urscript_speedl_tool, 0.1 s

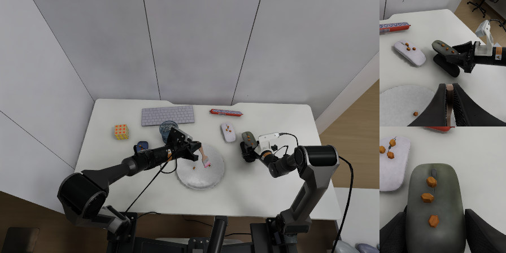R 301 972 466, -21 63 75, 97 1 26, 56. L 33 809 388, 80 41 44, 60 -46 -66, 5. Camera 1029, 0 86 50, 100 0 0

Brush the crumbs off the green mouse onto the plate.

speedl(in_tool([-0.007, -0.100, -0.015, 0.24, 0.00, -0.19]), a=5) # right
rq_move(216) # right
speedl(in_tool([0.000, 0.000, 0.000, 0.00, 0.00, 0.00]), a=5) # left
rq_move(255) # left
